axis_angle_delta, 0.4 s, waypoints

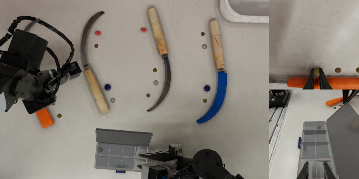R 141 -45 33, 9 88 -47, 100 -9 3, 25. L 318 210 13, -1 1 -100, -89 -46 1, 10. Camera 277 0 676, 7 -3 -100, 0 -100 4

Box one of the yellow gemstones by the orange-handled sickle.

right position: 0.0 0.0 0.0; rotation: -0.78 0.58 -0.23 0.7; gripper: 2.4
left position: -1.0 -0.5 2.5; rotation: -0.42 -0.63 0.65 0.3; gripper: 0.4
